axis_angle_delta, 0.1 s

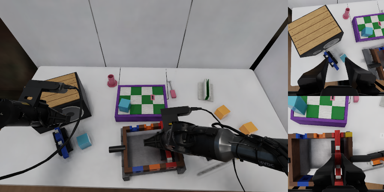R 227 -89 92, 35 4 -94, 13 -99 1, 16. L 263 272 182, 45 -6 -89, -13 -99 0, 49. Camera 3 -16 637, 61 1 -79, 1 -100 0

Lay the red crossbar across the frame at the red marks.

right position: -0.3 -0.2 0.1; rotation: -0.45 0.85 0.26 0.4; gripper: 0.0
left position: 0.0 0.0 0.0; rotation: 0.36 -0.80 -0.47 0.1; gripper: 5.0
